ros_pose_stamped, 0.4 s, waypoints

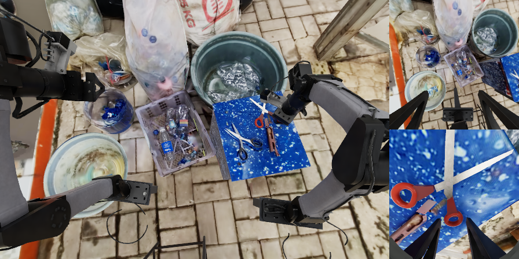R 357 -273 17, 0 1 -100, 84 -54 0, 49. L 273 353 297, 46 -2 -89, 2 -100 3, 92. Camera 55 0 713, 29 9 -95, 12 -99 -6
right_pose: {position: {x: 0.3570, y: -0.2731, z: 0.0166}, orientation: {x: -0.877, y: -0.481, z: -0.003, w: 0.004}}
right_gripper: {position: 0.0492}
left_pose: {position: {x: 0.2730, y: 0.3531, z: 0.2971}, orientation: {x: 0.971, y: 0.011, z: 0.238, w: 0.013}}
left_gripper: {position: 0.0920}

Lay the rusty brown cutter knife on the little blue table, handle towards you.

right_pose: {position: {x: 0.3507, y: -0.2731, z: 0.0411}, orientation: {x: -0.881, y: -0.473, z: 0.006, w: 0.007}}
right_gripper: {position: 0.0498}
left_pose: {position: {x: 0.2730, y: 0.3531, z: 0.2972}, orientation: {x: 0.971, y: 0.011, z: 0.238, w: 0.013}}
